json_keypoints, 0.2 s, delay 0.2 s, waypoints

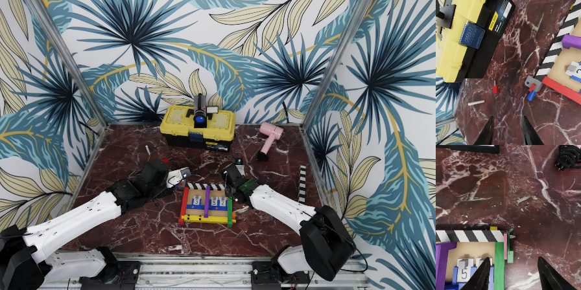R 301 -155 106, 57 -3 -82, -3 -100 1, 50. L 297 106 189, 71 -21 -68, -70 -37 -61, 30. Camera -109 -63 898, 62 -1 -79, 0 -100 2
{"right": {"points": [232.4, -151.7, 204.2, 301.9, -120.2, 105.2, 299.7, -189.9, 106.1]}, "left": {"points": [212.0, 131.7, 269.9, 279.5, 97.2, 173.6, 314.2, 115.7, 204.1]}}

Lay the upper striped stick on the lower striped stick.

{"right": {"points": [250.2, -196.0, 208.8, 312.6, -167.3, 103.4, 308.9, -242.9, 107.9]}, "left": {"points": [211.0, 132.2, 269.8, 279.1, 98.0, 174.0, 313.2, 116.3, 204.3]}}
